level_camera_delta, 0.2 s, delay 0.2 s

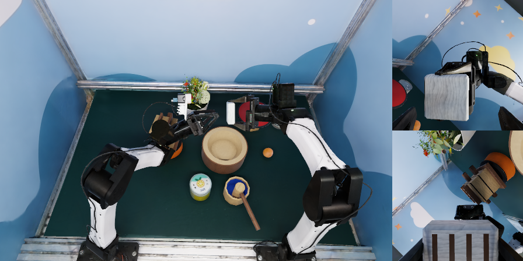R 133 633 511, -88 35 32, 3 72 -70, 74. L 64 617 487, 90 -31 32, 2 -69 -73, 93. Camera 901, 1 83 56, 100 -1 0

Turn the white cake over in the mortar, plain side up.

R497467495505498514458 L500490503503499498501
